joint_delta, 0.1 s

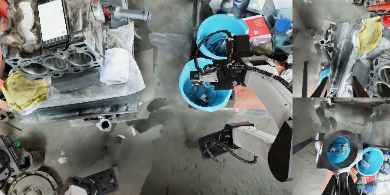R joints -13 73 37 -41 -10 -88, 234 -282 486, 26 12 -96, 94 -25 22, 18. L joints 44 62 63 -73 20 -51, 190 366 637, 44 -4 -90, 90 5 44, 37. Camera 64 26 1247, 22 -7 -97, -31 -95 0

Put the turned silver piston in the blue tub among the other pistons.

R399623489686449340482 L500500500500500500501
